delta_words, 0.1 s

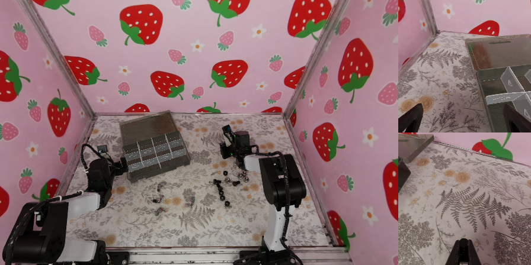R 116 833 598, -41 57 72, 88 5 46, 11. L -389 787 486, -21 39 90, 98 2 22, 95. Camera 892, 0 78 63, 100 0 0

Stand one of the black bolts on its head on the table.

R right 3 up 7 away 32 tipaway 16 ccw 6 tipleft 6 close 11 L right 0
